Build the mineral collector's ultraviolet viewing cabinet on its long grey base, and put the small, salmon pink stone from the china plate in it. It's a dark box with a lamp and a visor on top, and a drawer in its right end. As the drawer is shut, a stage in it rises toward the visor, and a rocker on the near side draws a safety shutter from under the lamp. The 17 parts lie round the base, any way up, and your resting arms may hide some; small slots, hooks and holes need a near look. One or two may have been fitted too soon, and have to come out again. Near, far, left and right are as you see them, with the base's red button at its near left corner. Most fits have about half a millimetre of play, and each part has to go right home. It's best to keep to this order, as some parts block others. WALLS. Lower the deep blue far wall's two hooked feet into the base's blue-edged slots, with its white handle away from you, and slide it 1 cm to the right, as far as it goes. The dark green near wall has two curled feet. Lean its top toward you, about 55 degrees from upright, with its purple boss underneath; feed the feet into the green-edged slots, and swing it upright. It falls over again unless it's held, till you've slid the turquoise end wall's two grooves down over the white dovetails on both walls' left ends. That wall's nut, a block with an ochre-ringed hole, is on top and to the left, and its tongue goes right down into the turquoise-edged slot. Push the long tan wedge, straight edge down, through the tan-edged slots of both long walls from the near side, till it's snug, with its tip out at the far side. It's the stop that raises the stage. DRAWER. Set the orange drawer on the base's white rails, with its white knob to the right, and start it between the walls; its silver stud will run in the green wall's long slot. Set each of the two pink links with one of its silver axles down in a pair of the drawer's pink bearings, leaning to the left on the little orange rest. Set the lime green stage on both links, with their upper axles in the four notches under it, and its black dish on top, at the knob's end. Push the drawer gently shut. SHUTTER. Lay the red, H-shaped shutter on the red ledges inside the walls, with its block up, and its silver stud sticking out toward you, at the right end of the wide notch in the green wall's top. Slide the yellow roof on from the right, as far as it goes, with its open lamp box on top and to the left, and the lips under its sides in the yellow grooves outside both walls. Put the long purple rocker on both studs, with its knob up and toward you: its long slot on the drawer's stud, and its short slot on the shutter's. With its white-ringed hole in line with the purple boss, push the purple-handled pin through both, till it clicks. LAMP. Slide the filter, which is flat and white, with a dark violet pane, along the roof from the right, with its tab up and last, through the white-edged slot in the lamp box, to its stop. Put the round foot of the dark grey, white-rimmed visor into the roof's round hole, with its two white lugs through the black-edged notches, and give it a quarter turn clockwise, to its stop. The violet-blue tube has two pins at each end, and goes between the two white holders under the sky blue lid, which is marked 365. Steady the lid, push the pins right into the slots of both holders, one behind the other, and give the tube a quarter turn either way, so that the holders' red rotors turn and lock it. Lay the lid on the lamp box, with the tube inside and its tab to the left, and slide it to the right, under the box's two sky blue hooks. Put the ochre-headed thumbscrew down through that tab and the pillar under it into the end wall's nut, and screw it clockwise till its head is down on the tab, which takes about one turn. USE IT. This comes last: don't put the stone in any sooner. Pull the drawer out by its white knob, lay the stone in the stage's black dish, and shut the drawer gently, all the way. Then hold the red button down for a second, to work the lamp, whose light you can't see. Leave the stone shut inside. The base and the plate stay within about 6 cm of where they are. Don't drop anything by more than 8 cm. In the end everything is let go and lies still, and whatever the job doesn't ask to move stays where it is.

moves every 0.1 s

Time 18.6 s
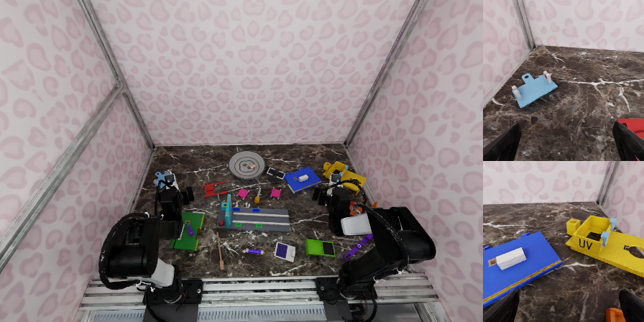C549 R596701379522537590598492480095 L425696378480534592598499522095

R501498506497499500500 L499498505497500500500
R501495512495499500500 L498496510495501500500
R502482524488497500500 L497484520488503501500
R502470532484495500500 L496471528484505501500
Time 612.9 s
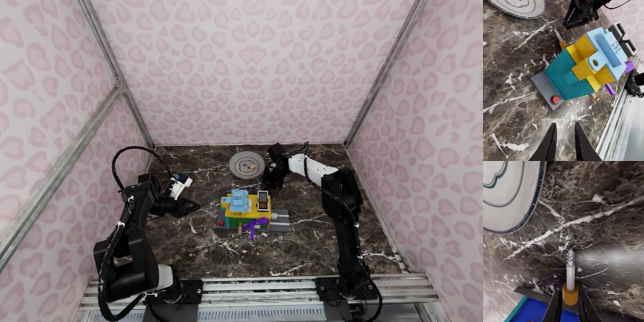C549 R522711384458591505586541470014 L456681344578557525560444442020

R491514502
R492515500500500501500
R492513500
R492511502
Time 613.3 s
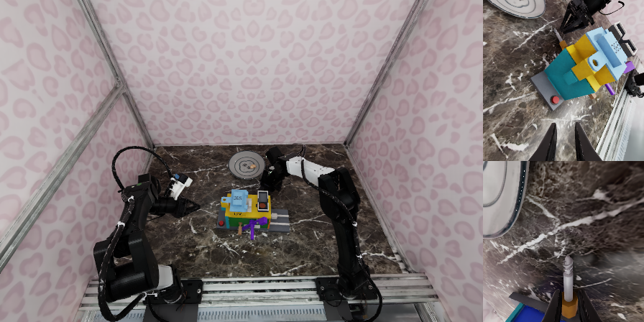C549 R521715384459591504586540469014 L456681344578557525560444442020

R492509501501499501500
R492509501
R493507502
R494507501500499500500
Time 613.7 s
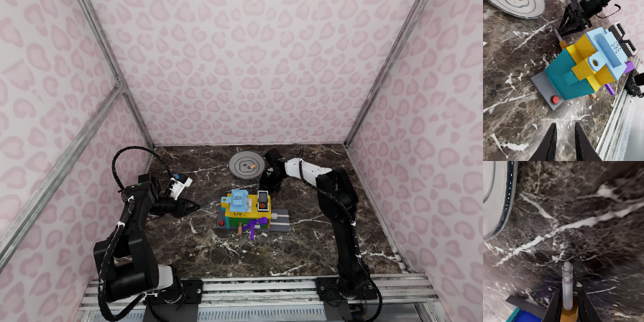C549 R520718383459591503586540469014 L456681344578557525560444442020

R494507500
R495506500
R495503500
R496503501
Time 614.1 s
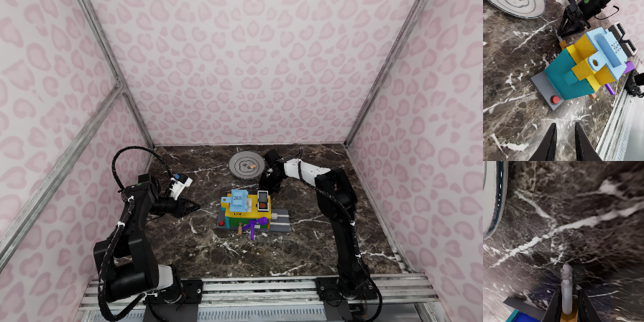C549 R519719383459591503586540469014 L456681344578557525560444442020

R496503501
R496503501
R496503501
R497502501
R498501501
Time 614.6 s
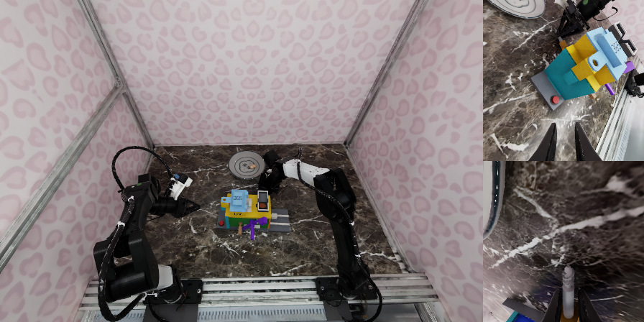C549 R518720383459591502586540470014 L456681344578557525560444442020

hold
hold
R500500500500500500486
R501500500500500500486
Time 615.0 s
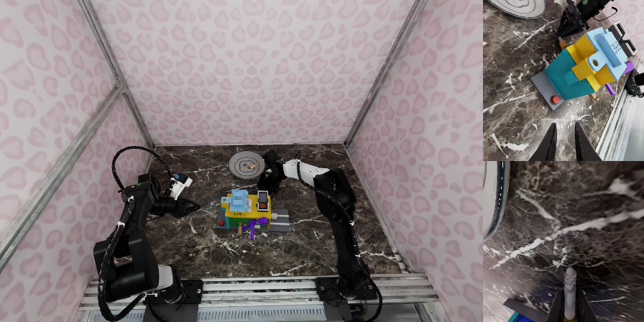C549 R518720383458591503586541470010 L456681344578557525560444442020

R501500500500500500491
R500500500500500500491
R500500500500500500491
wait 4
R504492493496501498491 L501498510513508506529
R507485486493501497491 L502496519527515512529
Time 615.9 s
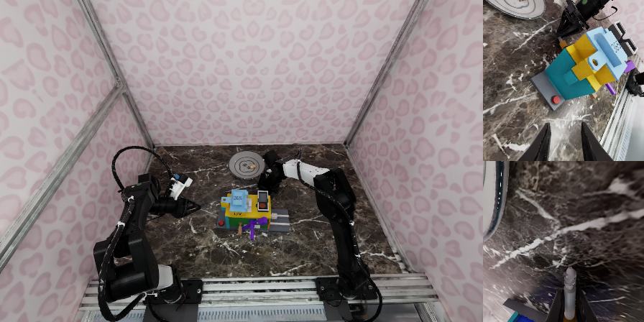C549 R518720383459591502586540469010 L456680344577558525559448439040

R501467490492506501491 L511487530541525518517
R495450495493510505491 L519479537550531521500
R487425502495515512491 L528469540556534522500
R482406505497519517491 L532464541558535521500
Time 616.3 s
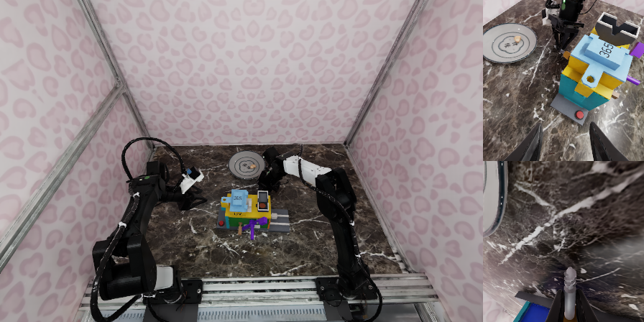C549 R518712382457591499582538457010 L463674353575560529541492409049

R482389502498520521491 L537458538559534520500
R483382498498520523491 L541453536561534519500
R487383491497519524491 L546449532562532517500
R490387486495518524491 L549445528562531516500
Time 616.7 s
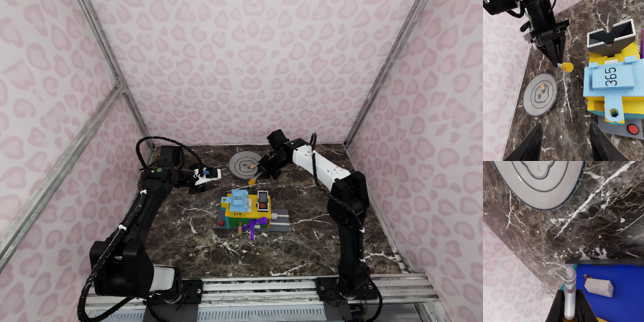C549 R513687383444583507566550444010 L475661360576555534508544410049

R494394482496515523491 L551443520558528512500
R497397481497512522491 L551441514555526509500
R500409481500508519491 L545450508544520506500
R502419482502506517491 L538458504535516503500
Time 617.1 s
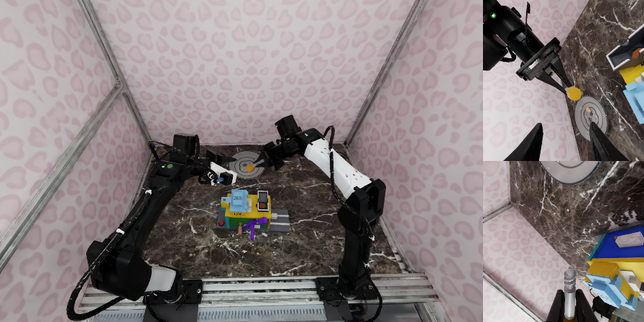C549 R511660379430570514546559434010 L492642362583543536478584451049

R503437484503503513491 L527471504524510502500
R504449487503502510491 L519481504516506500500
R503461491504500507491 L512490505510503500500
R503467493504500506491 L508494506506501500500
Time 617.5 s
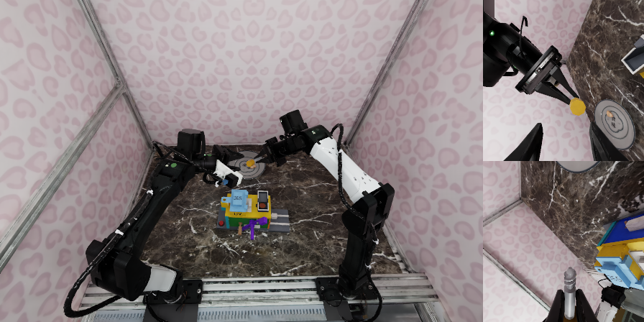C549 R511652378427567516541561432010 L497637362585539535474590465049

R503470493504499505491 L506496507504500500500
R503471493505499505491 L505496507504500499500
R503471494505499505491 L505496506503500499500
R503472494505499505491 L505497506503500499500
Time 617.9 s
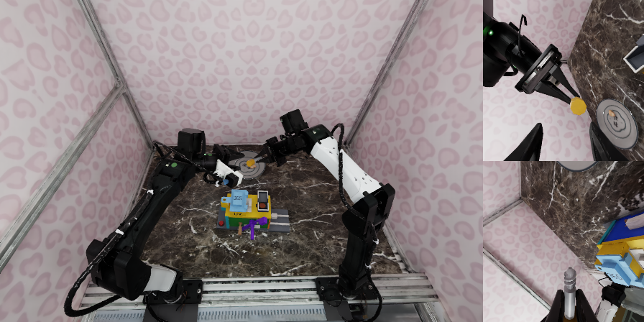C549 R511652377427567516541561432010 L497637362585538536473590466049

R503474495505499505491 L504497505
R502479495504499504491 L503497504
R502488498502500502491 L501497502
L501497501
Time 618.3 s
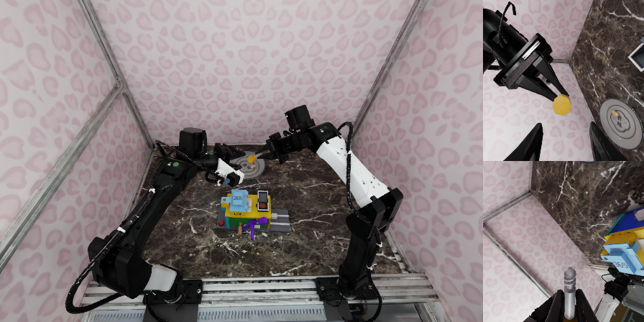C549 R512643375424562519538567436010 L499636363585537537474591469049

R500505502
R500507502
R499507502
R499507502
R499507502
R499507502
R499506502
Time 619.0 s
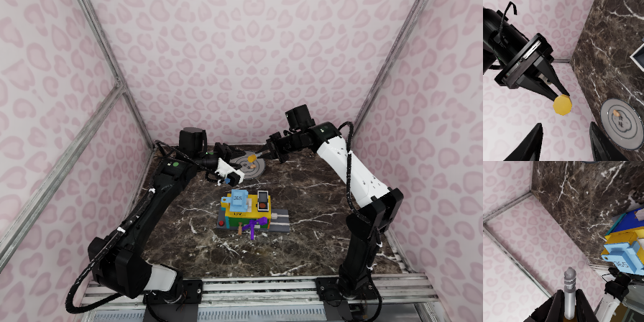C549 R512643375424562519538566436010 L499636363585537537474591469049

R499506502
R500506502
R500506502
R500505501
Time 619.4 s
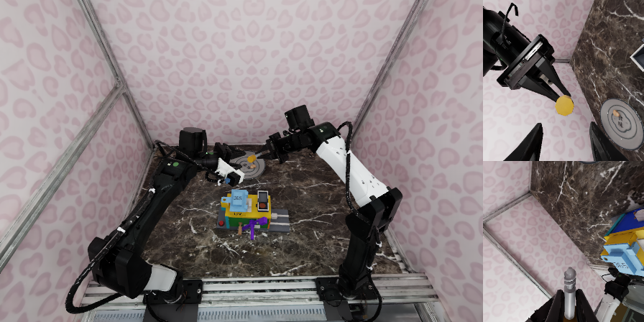C549 R512644375424562518538566435010 L499636363585537537474591469049

R500503501
R500503500
hold
hold
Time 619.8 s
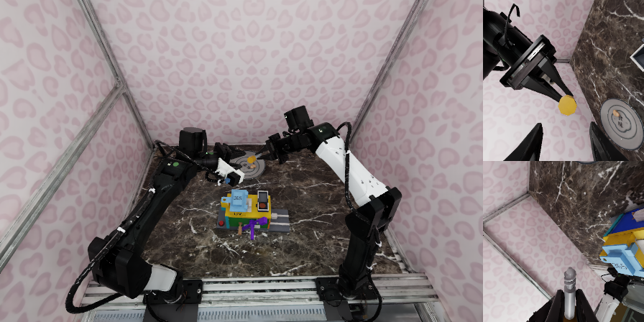C549 R512645375424563518539565435010 L499636363585537537474591469049

hold
R500498501
R500498501
R500498501 L504503504500499501500
R500498500 L509505508501499502500
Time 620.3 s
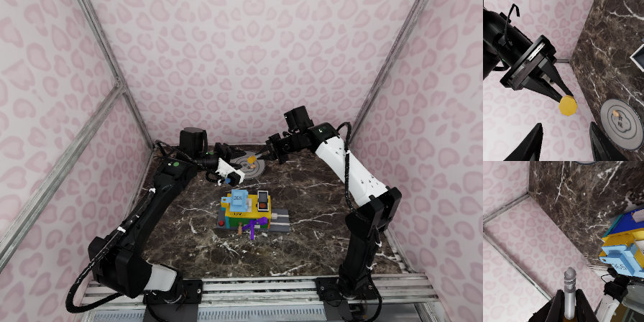C549 R512645376424563518539565435010 L499636364585537537474591468049

R500498500 L514506510
R500498500 L516506510501500502500
R500498500 L512502508
R500498500 L510498508
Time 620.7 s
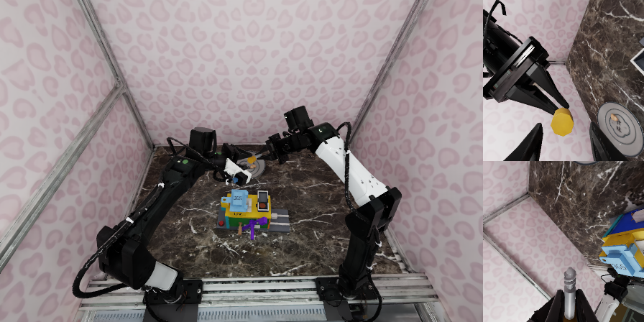C549 R512645376424563518539565435010 L504640365585541535471590467049

R500498500 L508497507503499499500
L506496506503499499500
L506498506
L506498506
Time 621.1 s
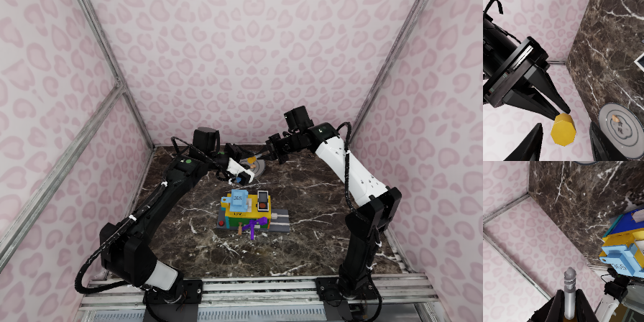C549 R512645376424563518539565435010 L506641366584541535470590467049

L507498505
L507499504502500499500
L506500504
L504499504
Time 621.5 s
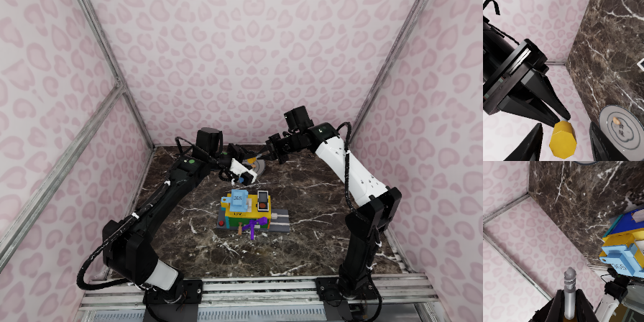C549 R512645376424563518539565435010 L508641367584541535470590467049

L502498504
L501498503
L501498503
L501498503
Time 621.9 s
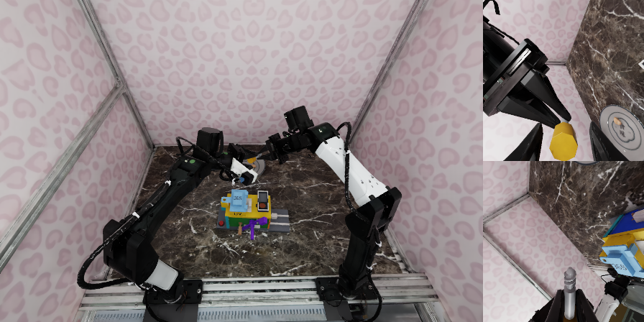C549 R512645376424563518539565435010 L509641367584540535470590468049

L501498502
L500499502
hold
hold
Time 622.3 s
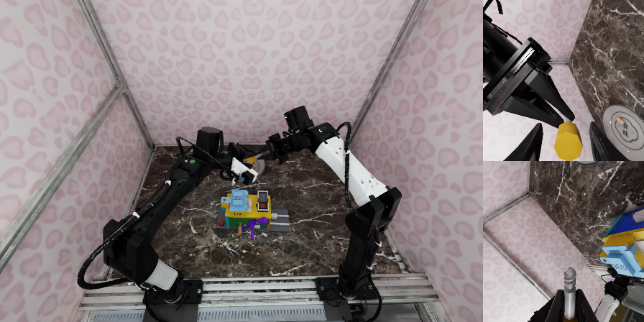C549 R512645376424563518539565435010 L509640368585539536471591469049

hold
L500502500
L500502500
L500502500
L500502500
L499502500
L500502499499501500460
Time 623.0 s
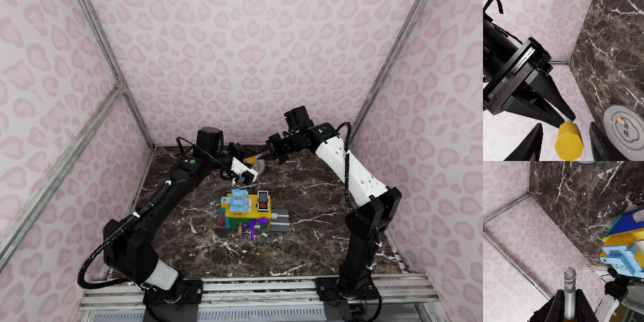C549 R512645376424563518539565435010 L509640368585539536471591469041

L500502499499501500460
L500502499499501500468
L500500499500501500477
L500500499500501500477
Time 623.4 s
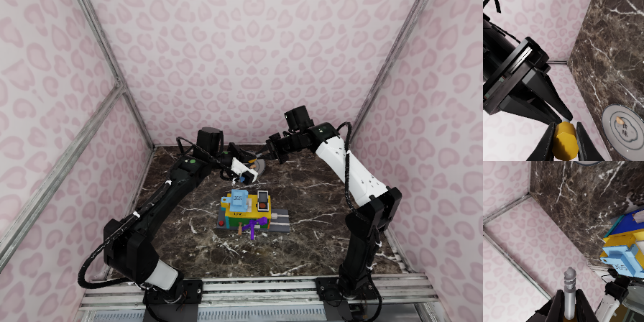C549 R512645376424563518538565435010 L509641368585540536471590469023

L500500499500501500477
hold
hold
L501500498
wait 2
R500500500500500500519
R500500500500500500519
R500500500500500500515
hold
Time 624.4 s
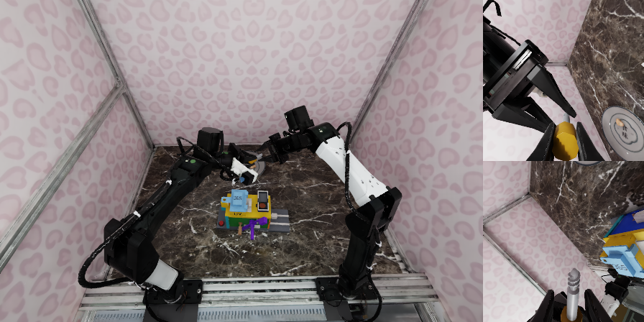C549 R512645376424563518538565435027 L509641367585539535471590469023

hold
hold
R508499491497498499500
R514499484494496497500
R514499482494496498500
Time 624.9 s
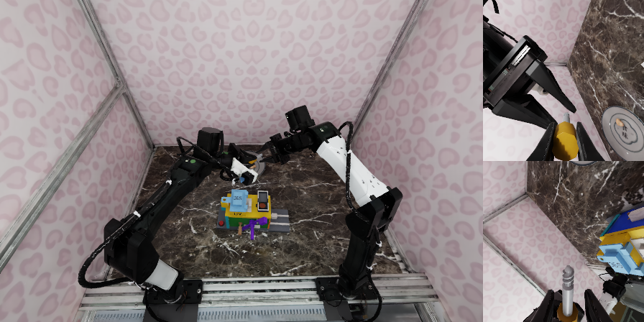C549 R514645375425564517540564434027 L509641367585540534471590469023

R518488487498498499500
R520482493500500501500
R519478497502500502500
R515478498504500502500
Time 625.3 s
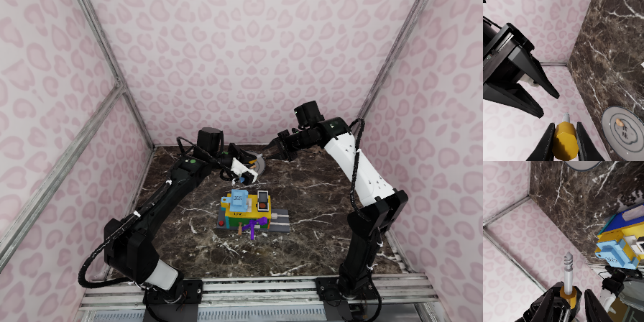C549 R520640375425564519538565434027 L509641367585540534471590469023

R508487495
R503494493
R500498493
R500498494
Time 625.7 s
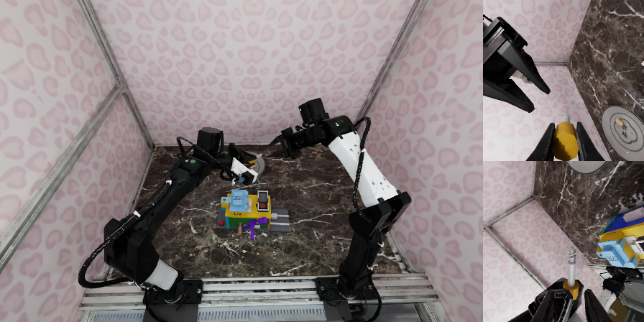C549 R521638375425563520538566435027 L509641367585540535471590469023

R500498494
R500498495
R500498495
R500497496
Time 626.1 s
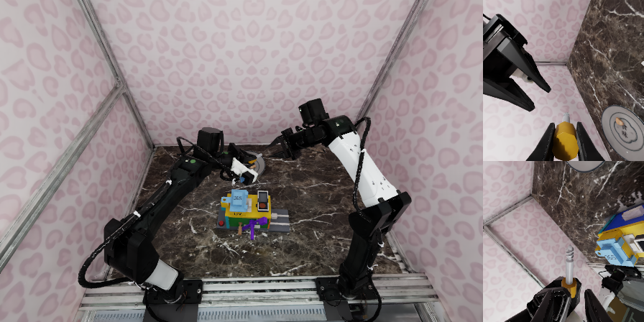C549 R521638374425563519538565435027 L509641368585540535471590469023

R500497498
hold
hold
hold
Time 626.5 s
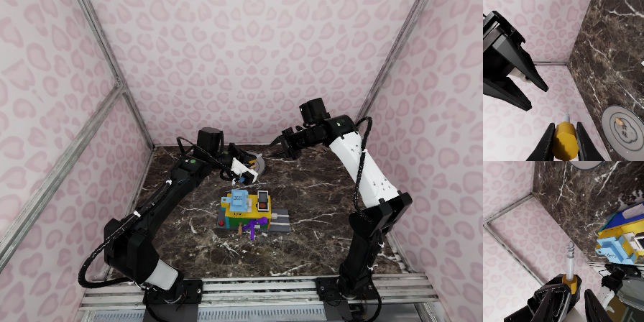C549 R521637374424563519539566435027 L509641368585540535471590469023

hold
L491513496480489501490
L482527492459478503490
R506500500514490499500 L474525489447467502490
R512499499529479497500 L470515487444460502490
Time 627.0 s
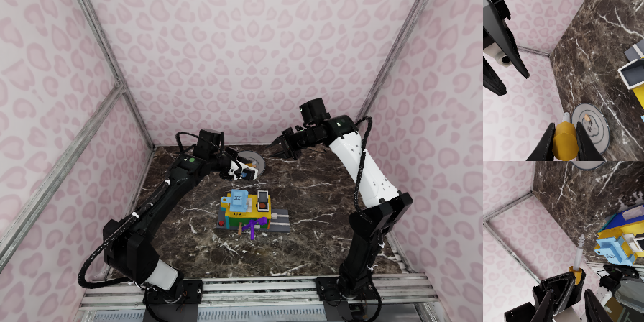C549 R522637373424562518542569440027 L505646366577553536478574437023

R532507492540473494500 L468509485446455501490
R550513489546472492500 L465510483447452501490
R560524479548473490500 L463519480449449500490
R561529474550473489500 L462523479451446500490
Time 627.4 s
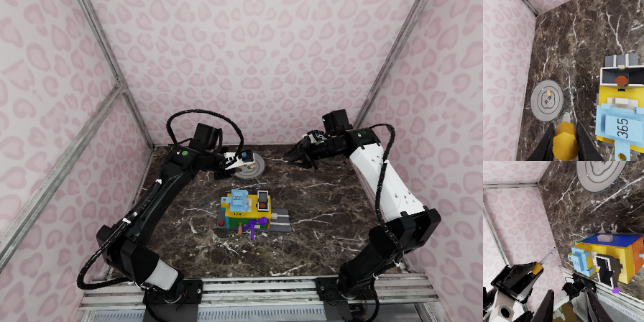C549 R537641369424561523555579474027 L496645363563568538509543410023

R553537467550472488500 L462529476457448501490
R548542464550472487500 L463528474463451502490
R540549462548474486500 L468524475472460503490
R534553460546475486500 L472524476478468503490
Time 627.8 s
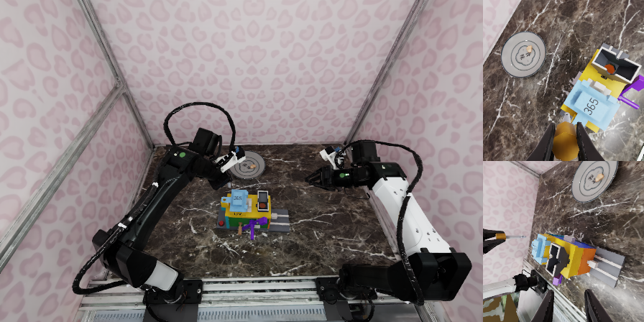C549 R557657353426558533567570525027 L486653355543583535553507416023

R526556460540479487500 L481521482484479503490
R521556461534483488500 L487516487489486503490
R514551467526488491500 L493510493494492502490
R509544472519491493500 L496507495496495501490
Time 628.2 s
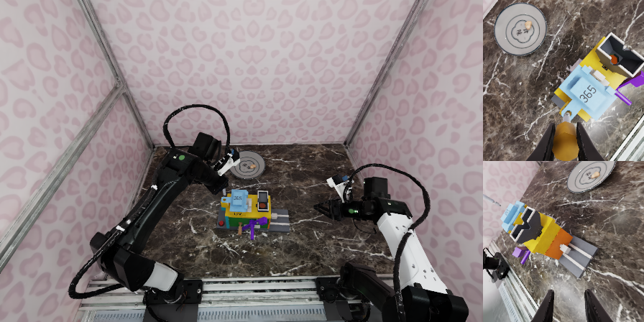C549 R565675339429556542570550551027 L482657352537587532564501423023

R504532482511494497500 L498508497498497500490
R501523487506496499500 L500509500
R499514494502497501500 L499511498
R498509496 L499510499499499500490
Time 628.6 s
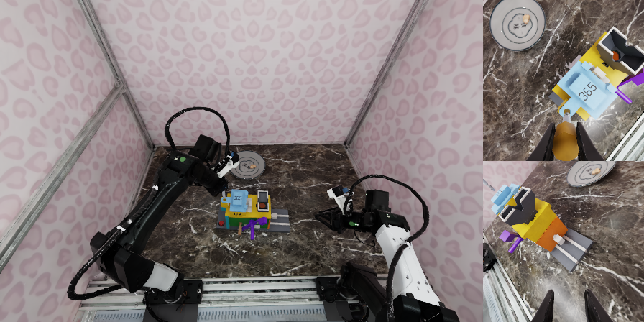C549 R566681335429555544570543557027 L482659351536588530565499424023

R497506498 L499507499
R497506498498499503500 L500503501
R497506498498500503500
R497506498498500503500
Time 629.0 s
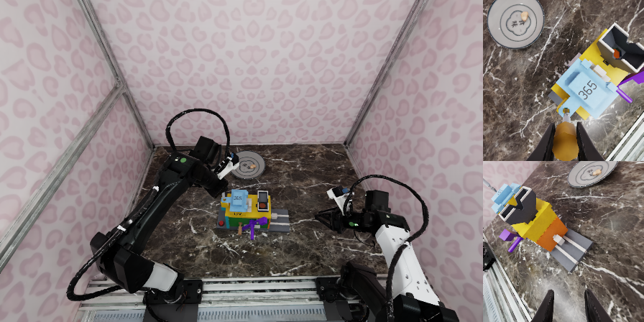C549 R566681335429555544569543558027 L482660351536589530565499424023

R498505498498500503500
R499502499
hold
hold
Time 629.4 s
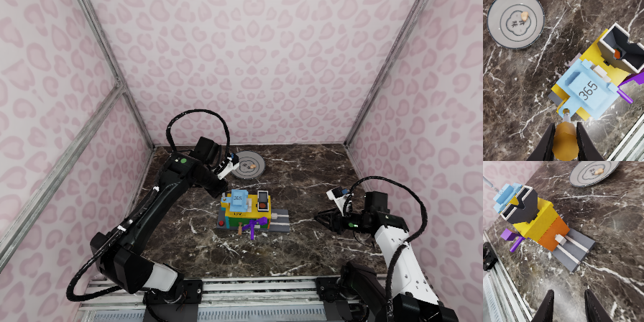C549 R566682334428554544568544558027 L482661351536588530565499424023

hold
hold
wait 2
L500502500500500502490
L501504500500500503490
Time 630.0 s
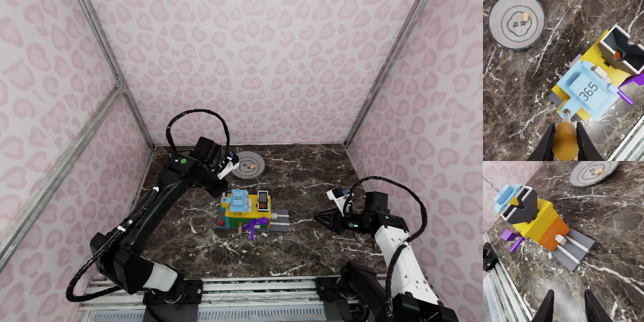C549 R566682334428554544568545558027 L482661351536588531566500425023

L500504500
L500504500
L500505503501499501490
L502506504
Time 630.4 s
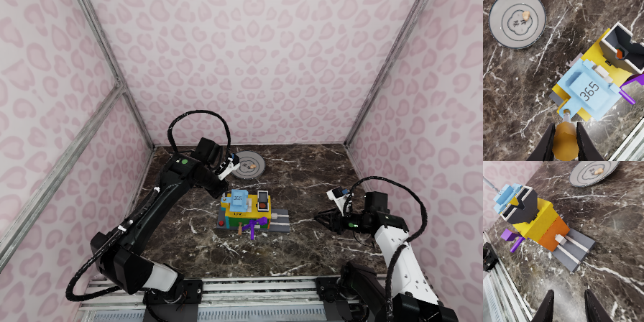C549 R566682334428554544568545558027 L482662351534589531566501425023

L502510504
L502510503
L501512502
L501512502
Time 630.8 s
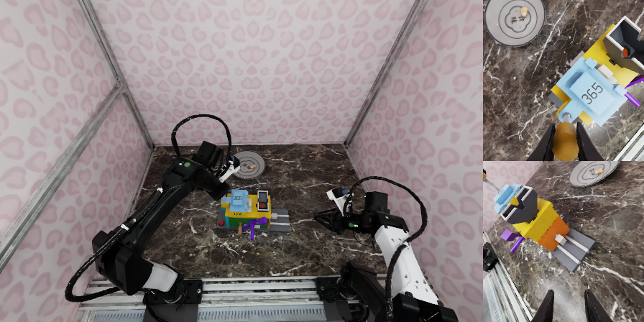C549 R566682334428554544568545558027 L482665352534589531566501425023

L501512502
L501512503
L501512503
L501511502
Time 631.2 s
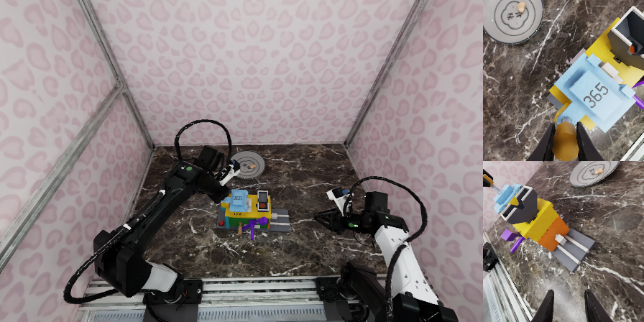C549 R566682334428554544568545558027 L482671352534589531566500425023

L501507502
L501506502
L501505502
L501507501
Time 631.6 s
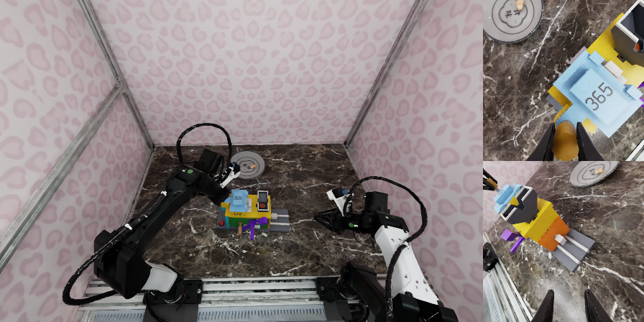C549 R566682334428554544568545558027 L482673352534589531566501425023

L501505501
L500505500
L500505500500500500490
L499505499
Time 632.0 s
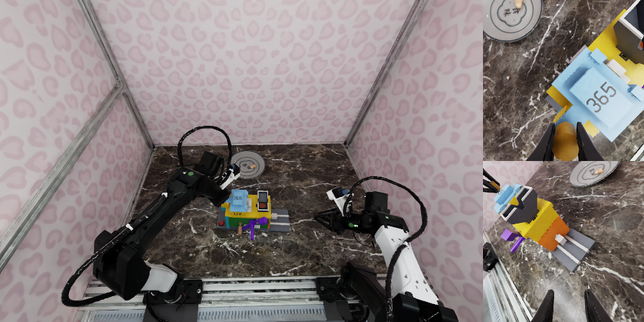C549 R566682334428554544568545558027 L482675351534589531566501425023

L499504499
L499502499
L500502499
L500502499
L500501499
L499501499
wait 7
L500501499499501501514
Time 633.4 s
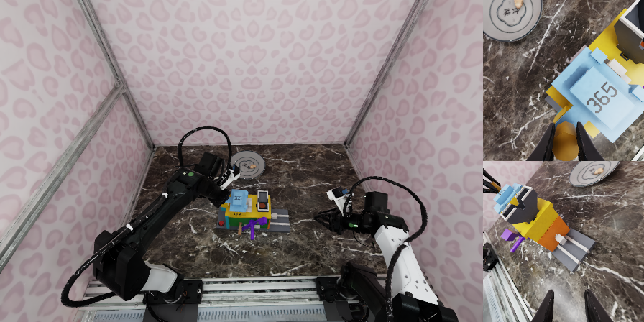C549 R566682334428554544568545558027 L482675351534588531566501425023

L500501499499501501514
L499501499500501501513
hold
hold
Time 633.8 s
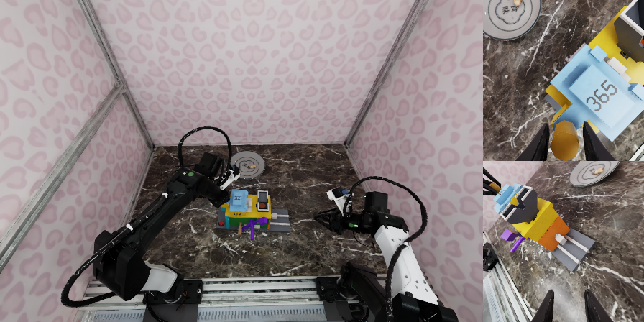C549 R566682334428554544568545558027 L482676351534589531566501425036

hold
hold
hold
hold
hold
